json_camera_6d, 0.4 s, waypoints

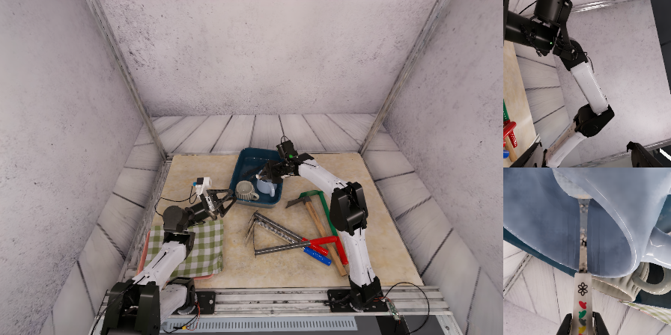R 47 44 979, -68 31 66, 15 95 -28, 15. L -69 98 712, 89 -43 13, -10 -47 -88, 70. Camera 896, -1 -66 -75
{"right": {"position": [0.047, 0.044, 0.979], "rotation": [0.715, 0.087, 0.694, 0.154, 0.948, -0.278], "gripper": 0.015}, "left": {"position": [-0.069, 0.098, 0.712], "rotation": [-0.438, -0.769, 0.467, -0.102, -0.473, -0.875], "gripper": 0.070}}

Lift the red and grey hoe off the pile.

{"right": {"position": [0.088, 0.038, 0.941], "rotation": [0.697, -0.072, 0.714, 0.286, 0.940, -0.185], "gripper": 0.036}, "left": {"position": [-0.070, 0.098, 0.713], "rotation": [-0.436, -0.769, 0.467, -0.101, -0.473, -0.875], "gripper": 0.069}}
